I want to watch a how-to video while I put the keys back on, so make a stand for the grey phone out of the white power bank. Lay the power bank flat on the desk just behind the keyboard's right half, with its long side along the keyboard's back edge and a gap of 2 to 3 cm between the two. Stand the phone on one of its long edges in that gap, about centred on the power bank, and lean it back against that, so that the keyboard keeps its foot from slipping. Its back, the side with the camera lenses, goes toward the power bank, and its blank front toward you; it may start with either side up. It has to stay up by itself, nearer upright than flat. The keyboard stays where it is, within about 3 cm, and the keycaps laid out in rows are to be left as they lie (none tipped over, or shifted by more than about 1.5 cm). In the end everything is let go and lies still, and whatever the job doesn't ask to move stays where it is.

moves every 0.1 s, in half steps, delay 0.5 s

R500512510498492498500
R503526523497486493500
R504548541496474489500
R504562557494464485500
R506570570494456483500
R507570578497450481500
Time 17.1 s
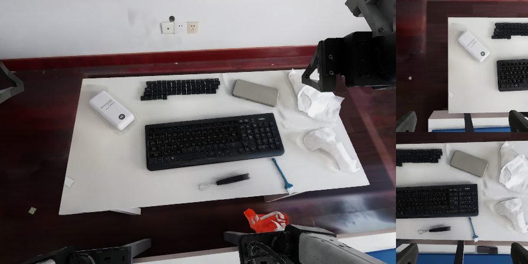C565 R561567306494591542599503510094 L427564296497588547600499507094

R506572580499448480500
R507574578499446480500
R507574578499444480500
R505574578499444478500
R505576576497444477500
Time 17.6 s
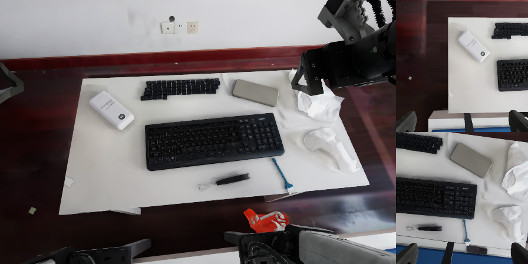C565 R562578313493594534597498526094 L427564296497588547600499507094

R505572578497444477500
R507570578497444477500
R508562582501444478500
R508558582501444478500
R506560582501444478500
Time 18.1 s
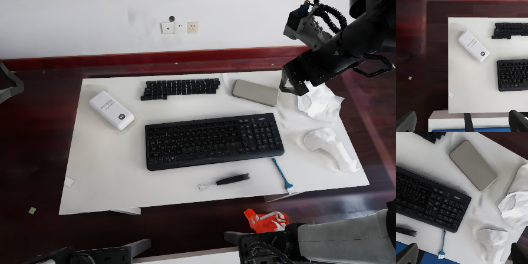C565 R564596328493596526582491557094 L427564296497588547600499507094

R506564582499444478500
R507568578497444477500
R506572566493450481500
R506576553490458482500
R503574531488470488500
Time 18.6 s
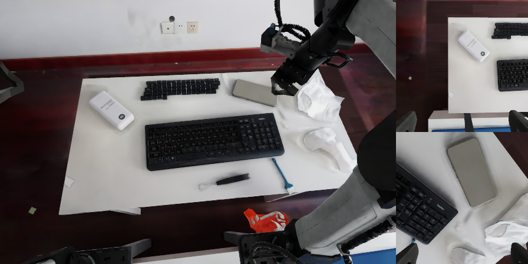C565 R565610340496598519561487578094 L427564296497588547600499507094

R502570516485480492500
R499552506488488496500
R499538506490492497500
R497520504494494499500
R497512504496494497500
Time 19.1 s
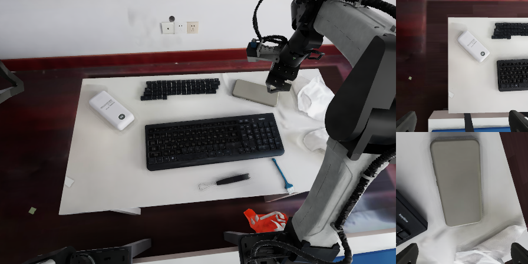C565 R566626353501599515535486593094 L427564296497588547600499507094

R496508501496496499500
R496506499
R496506499
R496506499
R496506499
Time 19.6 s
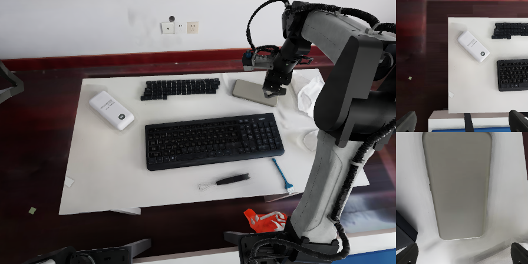C565 R567634355502599510530490595094 L427564296497588547600499507094

R496506499
R496506499
R497506495
R497506491
R500504490
R500502490
R500502490
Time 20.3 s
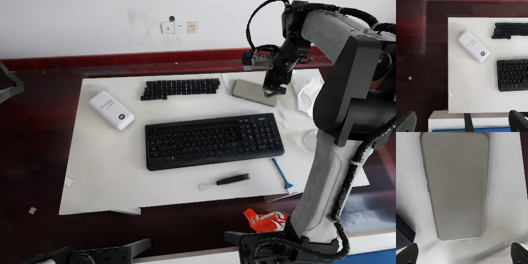C565 R566634356502599511529489595094 L427564296497588547600499507094

R500502490
R500502490
R500502490
R500502490
R499502492
R501502494
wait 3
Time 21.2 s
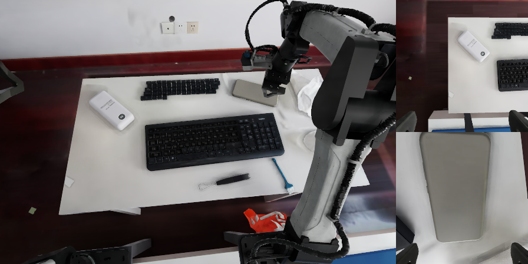C565 R566635355502600510528490595094 L427564296497588547600499507094

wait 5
R498508500
R496512501498500500500
R492518501
R492520501496498499500
R491518503
R491516505
R493514507498500500500
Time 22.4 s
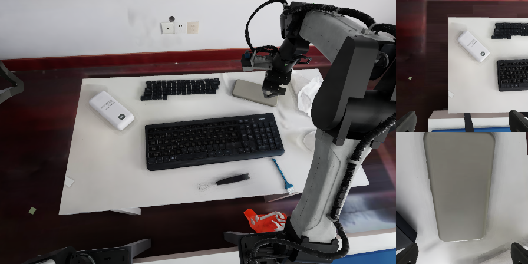C565 R566635355502600508528492596094 L427564296497588547600499507094

R493514509
R493516509
R493516503498502500500
R493514505
R493510505
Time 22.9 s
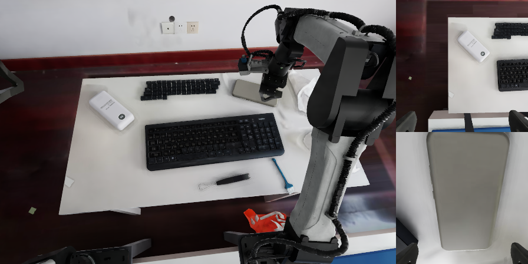C565 R565639354502600505527495596094 L427564296497588547600499507094

R495510505500502500500
R497510508
R499516508500504502500
R499516508
R499514508500504500500
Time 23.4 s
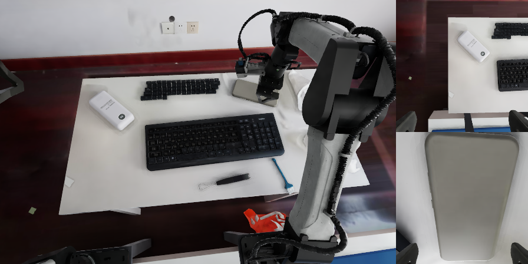C565 R563643354502600502526497597094 L427564296497588547600499507094

R499514508
R501514508500504500500
R499512508
R500514510
R499518506498504502500
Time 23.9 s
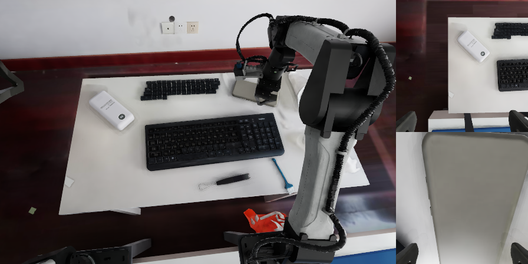C565 R563646354502600500526499597094 L427564296497588547600499507094

R499518506
R499516506
R500500500500500500500
hold
hold
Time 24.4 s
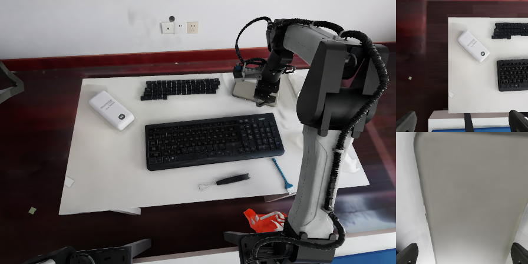C565 R563649354502600499526501597094 L427564296497588547600499507094

hold
R500500500500500500460 L511508506499504494500
R500500500500500500460 L523514509498508488500
R500476500500500500460 L542528518495516479493
R500452500500500500460 L557540527493522469493
R496422497500500500460 L564544530491526466490
R492400499504498503490 L566540530493528467493
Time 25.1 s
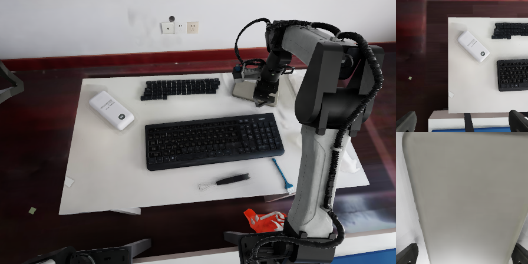C565 R563649355502600499526500597080 L427564296497588547600499507094

R490388497506496503490 L565532528497526467500
R468388483513488506490 L567528528499526467494
R447384474521480511490 L569530528499528465494
R435386472526476514490 L565528528499526467500
R422400480536472517490 L565530528497528467494
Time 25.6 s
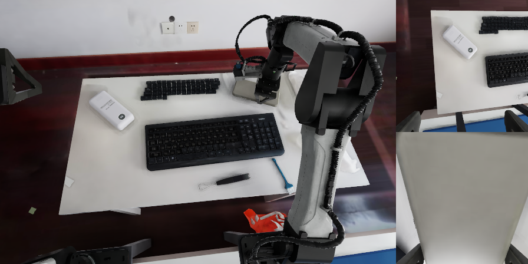C565 R563645355502600497525502597080 L433571299514590541599485500082

R415420487541470522490 L569530528497528465494
R425438491539472522490 L563526524497526467500
R422440496541472522490 L565528522497526465494
R417436502545470525490 L567528522497526463494
R423434503543472523490 L564526520497524467500
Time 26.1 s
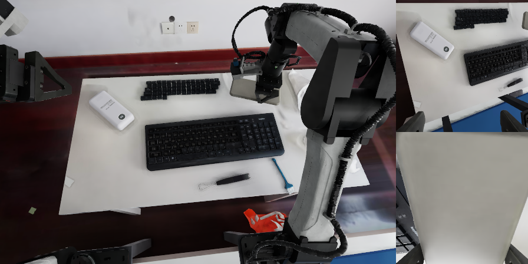C565 R556633347500600499515501599080 L443577304534588534594468488074

R415428499545470525490 L566528520497526465494
R411428499546470527490 L568526520497526463494
R419434500545472527490 L564524516497524465500
R413432497544470529490 L566526516495524463493
R409430499546470529490 L568526516493526463493
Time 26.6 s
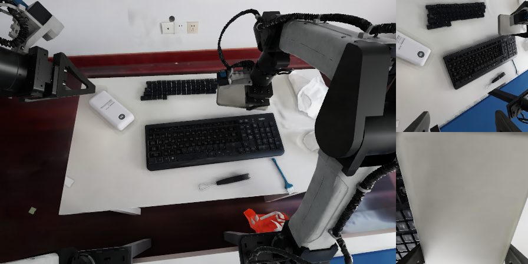C565 R543631338491599508497492600080 L452584309552581525585452478067

R417432500544472529490 L562522515495524465500
R410428497544470531490 L560518515497522465500
R408426496546468531490 L560508515499520465500
R413428497544470531490 L556502515500518470500
R415428497542472531490 L555504512502514474495
